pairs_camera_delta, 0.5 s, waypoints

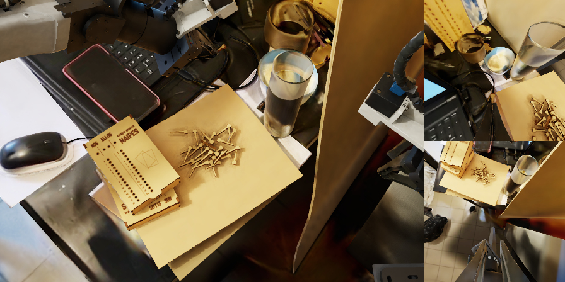R 212 27 571, -40 12 91, 58 -74 35, 24. L -4 -139 756, 70 13 70, 27 86 -43, 3. Camera 748, 0 -43 -90

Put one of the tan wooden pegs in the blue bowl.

R: position x=+0 y=+0 z=+0 rotation rx=+0.0 ry=+0.0 rz=-0.1 grip=+1 | L: position x=+7 y=+5 z=+8 rotation rx=-0.1 ry=+1.6 rz=+0.8 grip=-3
